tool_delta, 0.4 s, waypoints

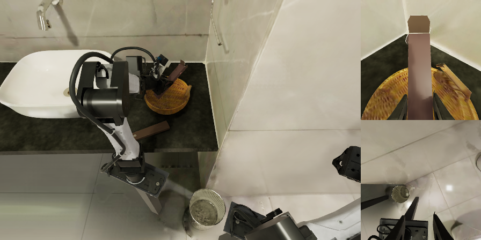R 394 449 173, 16 87 46, 92 3 -38, 35. L -55 603 616, 67 47 58, 66 -1 -75, 32. Camera 705, 0 83 56, 100 0 0

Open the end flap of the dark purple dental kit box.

R504507490495502501499 L467495501504496496489
